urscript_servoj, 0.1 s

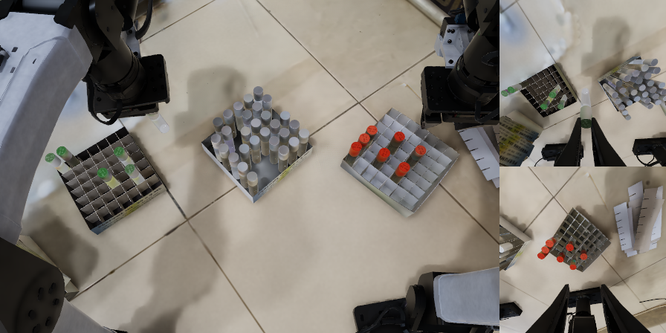R joints -13 86 79 -81 1 0, 252 -290 179, 2 -2 -100, -22 -97 1, 44. L joints -17 101 97 -76 -1 -16, 347 128 192, 17 -4 -98, -2 -100 3, 15. Camera 6 0 705, 40 -1 -92, -15 -99 -5
servoj([-0.2264, 1.5007, 1.3727, -1.4172, 0.0155, -0.0003]) # right
rq_move(135) # right
servoj([-0.2939, 1.7648, 1.6902, -1.3238, -0.0103, -0.2804]) # left
rq_move(214) # left

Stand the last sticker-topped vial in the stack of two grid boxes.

rq_move(133) # right
servoj([-0.1898, 1.6394, 1.6073, -1.2853, 0.0167, -0.1800]) # left
rq_move(227) # left
